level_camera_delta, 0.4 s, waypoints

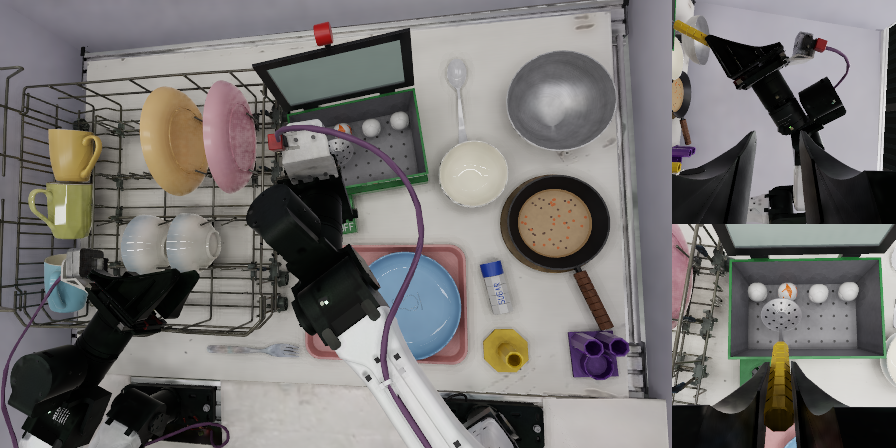R -139 635 121, -13 60 79, 99 2 14, 16. L -318 540 -21, 60 -1 80, -12 -99 8, 33. Camera 876, -19 98 8, 98 19 0

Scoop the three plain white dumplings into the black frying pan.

R502517504494500497484 L500497500501499499501
